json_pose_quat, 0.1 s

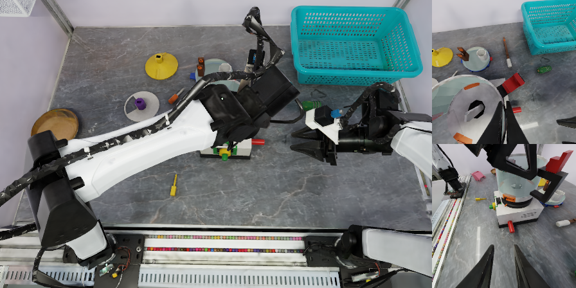R 247 -178 122, 16 88 -44, 98 -21 -7, 30. L 325 -61 179, 68 -15 -72, -20 -98 1, 7. Camera 5 -2 693, 38 3 -92, 1 -100 -3
{"right": {"position": [0.247, -0.178, 0.122], "rotation": [0.355, -0.672, -0.518, -0.392], "gripper": 0.030}, "left": {"position": [0.325, -0.061, 0.179], "rotation": [0.044, 0.923, -0.092, 0.370], "gripper": 0.007}}

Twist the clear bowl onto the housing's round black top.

{"right": {"position": [0.248, -0.178, 0.122], "rotation": [0.355, -0.672, -0.519, -0.391], "gripper": 0.031}, "left": {"position": [0.324, -0.063, 0.185], "rotation": [0.072, 0.918, -0.085, 0.380], "gripper": 0.000}}
